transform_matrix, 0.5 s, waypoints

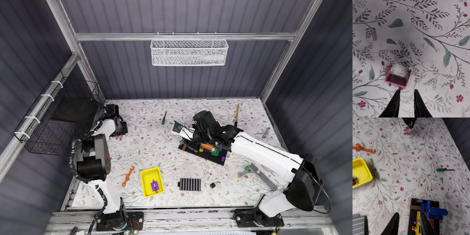R 291 22 208, 38 61 -70, 93 -29 24, 32. L 435 371 65, 42 12 -90, 25 -97 -1, 20. Camera -123 62 872, 63 -1 -78, -2 -100 0
right matrix: 0.054 0.925 0.376 0.291 0.737 -0.291 0.610 0.022 0.674 0.244 -0.697 0.208; gripper: 0.032
left matrix: 0.872 0.253 0.419 0.435 0.224 -0.967 0.119 0.371 0.436 -0.010 -0.900 0.065; gripper: 0.020

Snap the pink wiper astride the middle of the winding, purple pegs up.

right matrix: 0.055 0.924 0.377 0.292 0.732 -0.294 0.614 0.023 0.679 0.243 -0.693 0.209
left matrix: 0.868 0.245 0.433 0.451 0.216 -0.969 0.115 0.373 0.448 -0.006 -0.894 0.036; gripper: 0.021
